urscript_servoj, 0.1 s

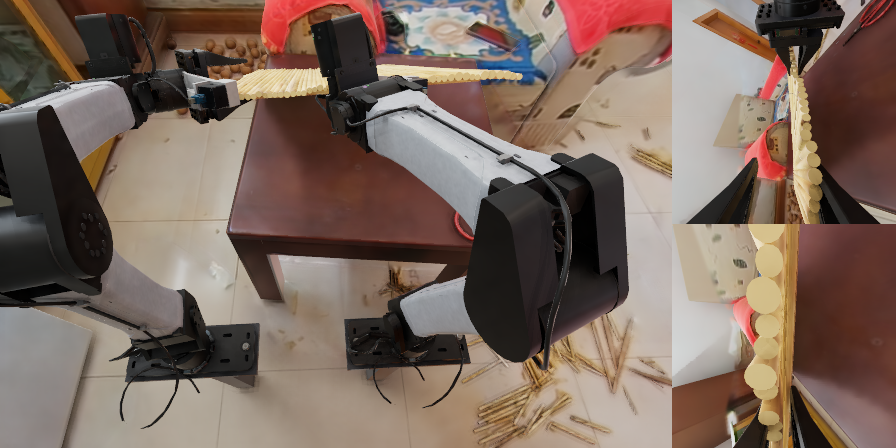R joints 22 76 55 -14 26 99, 390 -100 215, 85 -12 -52, -53 -6 -85, 18. L joints 9 88 58 -3 68 96, 387 85 233, 46 -87 -21, -47 -4 -88, 55. Camera -113 -33 620, 49 -5 -87, -5 -100 3
servoj([0.3892, 1.3281, 0.9672, -0.2491, 0.4464, 1.7211]) # right
rq_move(206) # right
servoj([0.1599, 1.5335, 1.0043, -0.0543, 1.1890, 1.6709]) # left
rq_move(107) # left

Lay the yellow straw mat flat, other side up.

servoj([0.3889, 1.3253, 0.9797, -0.2214, 0.4411, 1.7452]) # right
rq_move(255) # right
servoj([0.1852, 1.5124, 0.9979, -0.1071, 1.1097, 1.7003]) # left
rq_move(108) # left
